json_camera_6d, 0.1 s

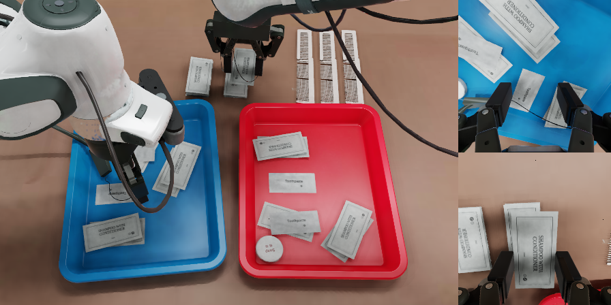R 28 -168 850, 1 50 87, 99 10 -7, 46. L -162 47 730, 1 52 85, 44 76 -47, 59. Camera 702, -1 -51 -86
{"right": {"position": [0.028, -0.168, 0.850], "rotation": [0.125, -0.859, 0.496, 0.992, 0.102, -0.072], "gripper": 0.046}, "left": {"position": [-0.162, 0.047, 0.730], "rotation": [0.896, -0.384, 0.224, 0.444, 0.760, -0.474], "gripper": 0.059}}

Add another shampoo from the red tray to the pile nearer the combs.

{"right": {"position": [0.015, -0.167, 0.859], "rotation": [0.074, -0.855, 0.513, 0.997, 0.054, -0.053], "gripper": 0.036}, "left": {"position": [-0.194, 0.085, 0.712], "rotation": [0.960, -0.244, 0.135, 0.278, 0.825, -0.492], "gripper": 0.058}}
